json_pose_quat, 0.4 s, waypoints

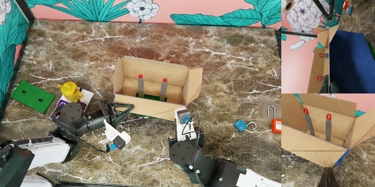R 228 -79 165, 86 25 -45, 28 -96 0, 0. L 269 69 160, 44 -89 -10, -18 2 -98, 3. Camera -3 3 873, 41 5 -91, 6 -100 -2
{"right": {"position": [0.228, -0.079, 0.165], "rotation": [0.076, -0.842, -0.120, -0.520], "gripper": 0.000}, "left": {"position": [0.269, 0.069, 0.160], "rotation": [0.102, -0.222, 0.707, -0.664], "gripper": 0.003}}

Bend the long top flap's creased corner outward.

{"right": {"position": [0.261, -0.058, 0.138], "rotation": [0.092, -0.842, -0.132, -0.515]}, "left": {"position": [0.270, 0.069, 0.163], "rotation": [0.105, -0.221, 0.704, -0.667], "gripper": 0.000}}
